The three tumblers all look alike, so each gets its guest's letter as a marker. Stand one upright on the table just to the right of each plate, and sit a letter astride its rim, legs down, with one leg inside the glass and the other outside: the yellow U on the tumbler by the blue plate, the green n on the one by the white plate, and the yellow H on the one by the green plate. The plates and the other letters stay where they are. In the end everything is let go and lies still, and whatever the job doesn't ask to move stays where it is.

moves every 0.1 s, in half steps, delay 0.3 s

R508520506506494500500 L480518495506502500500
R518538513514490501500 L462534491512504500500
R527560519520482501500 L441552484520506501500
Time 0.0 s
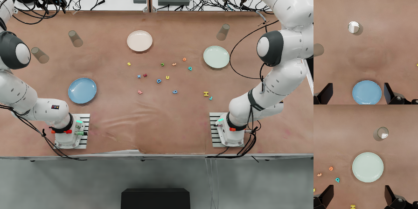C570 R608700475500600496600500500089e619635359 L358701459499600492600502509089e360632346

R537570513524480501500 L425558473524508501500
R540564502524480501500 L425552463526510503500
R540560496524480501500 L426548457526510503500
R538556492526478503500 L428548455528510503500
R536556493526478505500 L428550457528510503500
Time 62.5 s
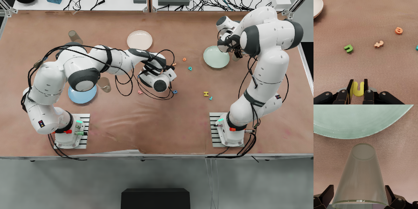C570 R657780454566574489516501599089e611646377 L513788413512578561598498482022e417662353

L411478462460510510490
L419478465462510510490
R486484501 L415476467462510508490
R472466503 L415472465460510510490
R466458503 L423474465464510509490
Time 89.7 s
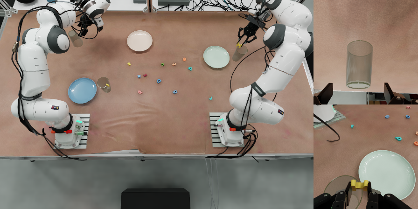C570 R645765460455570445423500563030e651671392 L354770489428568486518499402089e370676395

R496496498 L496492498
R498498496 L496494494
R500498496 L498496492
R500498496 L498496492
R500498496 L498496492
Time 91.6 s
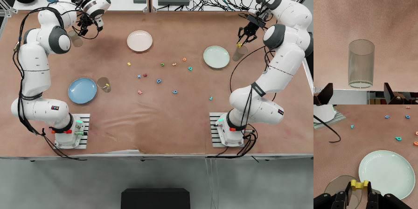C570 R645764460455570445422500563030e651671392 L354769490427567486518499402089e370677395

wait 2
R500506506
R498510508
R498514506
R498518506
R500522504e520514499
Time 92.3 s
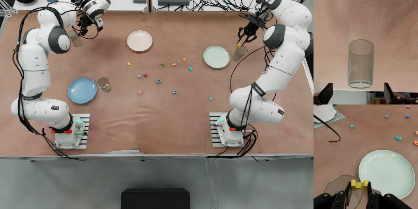C570 R645764460455570445422500563030e651671392 L354769490427567486518499402089e370677395

R500524504e526518499
R498524504
R498522506
R500522508
R500520508
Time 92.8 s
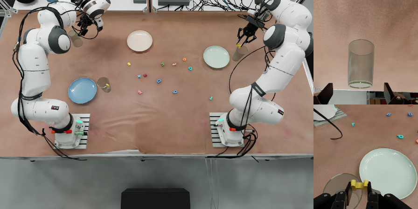C570 R645766460457571445421501562030e651671392 L354769490427567486518499402089e370677395

R500516508e530522497
R498512508e528520497
R498510508
R500508508500506504490
R500508508
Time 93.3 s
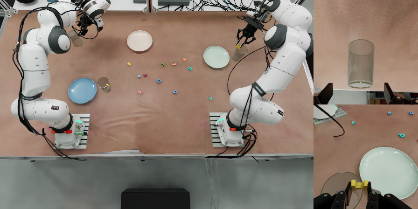C570 R645769460457571444421501562030e652672392 L354769490427567486518499402089e370677395

R500508508
R500506508
R500502506
R502500508
R502498506
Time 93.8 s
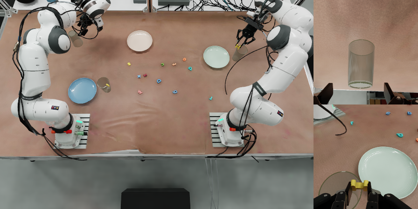C570 R645769460455571445422500563030e655673392 L354769490427567486518500402089e370677395

R500496504
hold
hold
R500498496
R500498496
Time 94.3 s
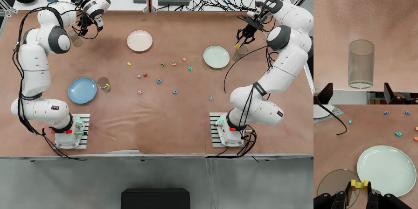C570 R645770461454571446423499564030e656675392 L354769490427567487518500402089e370677395

hold
hold
hold
hold
L484516497
L468530493
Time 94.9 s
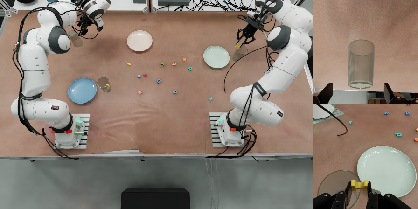C570 R645769461455570445423499564030e656675392 L354769490427567487518500402089e370677395

L452546488
L443552486
L447546484
L455538486
L464528489
L472522491
L476518493
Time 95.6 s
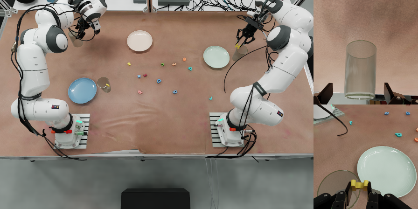C570 R645770461455570445423500563030e656675392 L346777488428568486518500402089e366677395

L482512495
L482512495
L482512495
L480514495
L478516495
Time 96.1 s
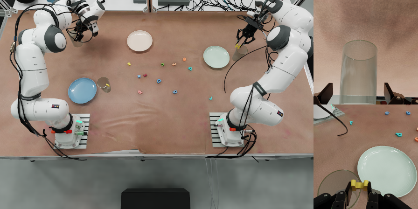C570 R645770461455571445423500563030e655675392 L342781487428568486518500402089e364677396

L482512495
L486508495
L490504496
L492502498
L492502498
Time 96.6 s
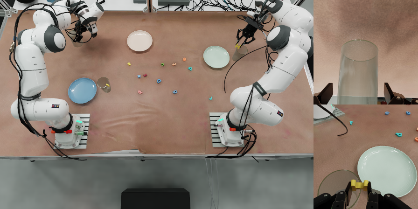C570 R645770461455571445423500563030e655675392 L340783487428568486518500402089e363677396

L492502498
L494502498
L496500498
hold
hold
hold
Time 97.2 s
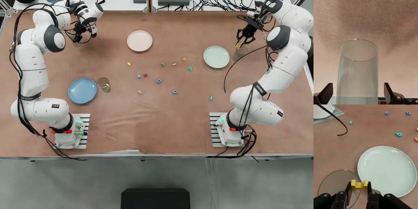C570 R645770461455571445423500563030e655675392 L339783487427567486518500402089e363678396

hold
L500498500500500500460
L500498500500500500460
L500498500500500500460
L500498500500500500478
L500498498500500500480
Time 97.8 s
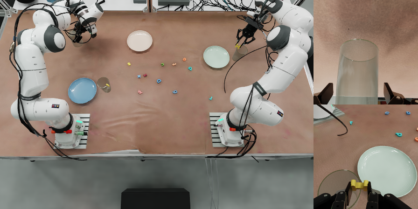C570 R645770461455571445423500563030e655675392 L339783487427567486518500402079e363678396

L500498498500500500480
L500498498500500500480
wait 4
R498500500500500500529 L504468498502500498490
R498500500500500500529 L508440498502500494490
R498500500500500500529 L520416497503502484490
R498500500500500500518 L532404491503502474490
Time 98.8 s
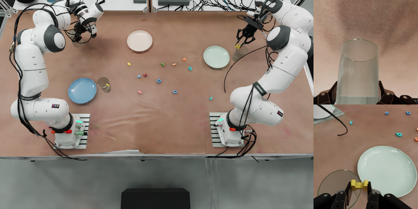C570 R645770461455571445423500563030e655675392 L339783487427567487518500402068e363676395

R498500500500500500506e514502495 L541408484501502464490
Re518504493 L549414480502504454490
L555422476502506446490
R502502498 L561440476502508442490
R504506496 L563454476502508440490
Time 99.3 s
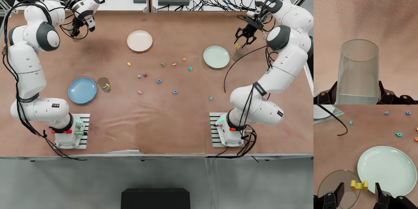C570 R645769461455571445423500563058e656675392 L343769488433574491517503402068e361667390

R508482504 L567470477502508440490
R510456512 L569480479504510440490
R483438519500506498500e506492492 L567488483504510442490
R457432524502512498500e500478488 L563490484504508446490
R445442522502514498500 L553490486502508454490
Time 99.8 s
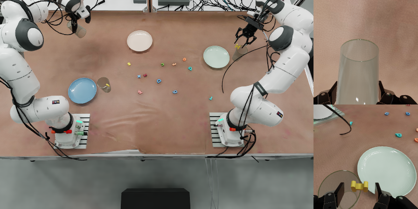C570 R645768461455570445423500563058e657675391 L353758486462592496515502401068e353653379

R430464509500514498500 L550492490502508458490
R416482501500516498500 L552492492502508458490
R400494494502518500500 L556490494502508458490
R390498488502520500500 L554490496504508456490
R391496482502522500500 L554490498504508456490
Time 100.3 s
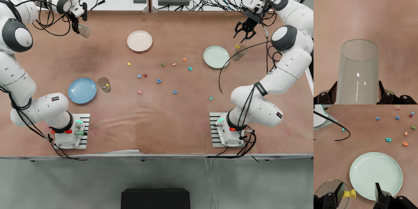C570 R638760465452570448427500568058e658673390 L361758483489599500512501401068e347648373

R393494478500522500500 L552490498504508456490
R427492479500518500500 L540488500503506468490
R429492479500518500500 L542490502503506466490e478502493
R423492483502520500500 L548494504505506462490
R408494486502524500500 L556496504506506458490
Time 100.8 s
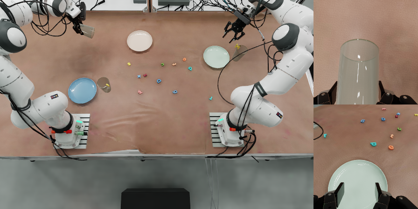C570 R619761466447570453434500575058e655667388 L369759481512599501510499400068e343647371

R401496484502524500500 L554502504506506456490
R399496482502524498500 L554506506506506456490
R403498482502524498500 L556512512506506454490
R403498482500524498492 L557518516506506454490
R405500484500524496492 L557524518506506454490
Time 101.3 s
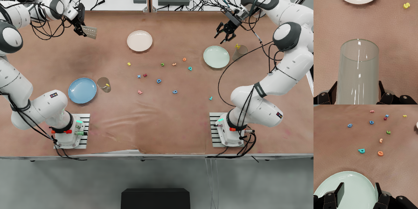C570 R604762465442570458442500581058e652662386 L375760479529596501508499400068e339647370

R404500486500524496492 L557526520506506454490
R432498489502520496500 L545512524505504462490
R434498489502520496490 L543516526505504464490
R432498491502522496491 L543522526505502464490
R420498491502524496491 L547528526507502462490
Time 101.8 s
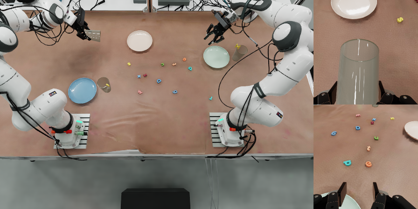C570 R585763463437569465451500587050e648657384 L382767477547588501505498400068e332652372

R410500490502524496500 L547538528508502460490
R406502488502524496500 L547544528508502460490
R422502489502522496500 L541536530507502464490
R426502491500524494500 L537530531507500466490
R426504493500524494500 L535524537507500466490
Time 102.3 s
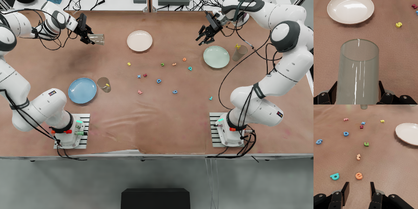C570 R569763463434569471460500592041e644655383 L386777475558581499503497400068e326660376

R440502496502522494500 L530512539507498470490
R440508496502520496500 L526512541507498472490
R440514496502522496500 L526516543507498472490
R446524496502520496500 L522514543507498476490
R452532496500520496500 L518516543507498478490
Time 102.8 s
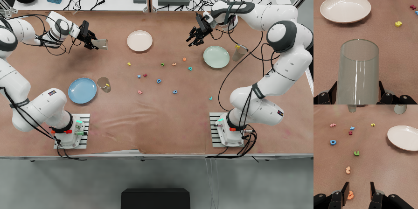C570 R553765462432569478469500595041e639654384 L390789474566575498501497400068e320670381

R464534499500516496500 L514510543507496482490
R472532503500516498500 L510506540509496484490
R486524505500512498500 L508498538509498486490
R496518508500510500500 L507494536506498488490
R504512508500510500500 L507494536506498488521
